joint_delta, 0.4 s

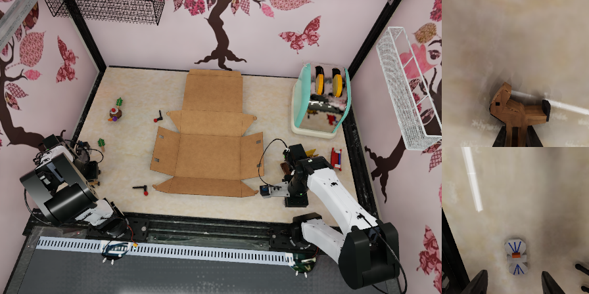R joints 16 58 34 -66 0 -76, 121 -270 52, -1 0 -100, 100 5 -1, 49. L joints 45 78 36 -40 5 30, 169 448 15, 16 3 -99, 22 -97 0, 17. Camera -184 -35 915, 50 1 -87, 6 -100 2

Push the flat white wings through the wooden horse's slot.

R500503485522505498499 L500500500500500500492
